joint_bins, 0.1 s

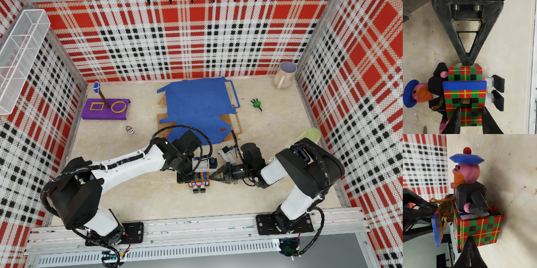R joints 27 98 16 42 -58 50, 182 -56 50, -2 94 -35, 7 -35 -93, 0. L joints -51 94 62 -42 15 36, 178 11 87, -3 -37 -93, -100 0 3, 26. Camera -111 3 874, 51 -3 -86, -6 -100 0

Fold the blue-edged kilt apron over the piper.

128 128 128 128 128 128 0 129 128 125 133 130 129 68
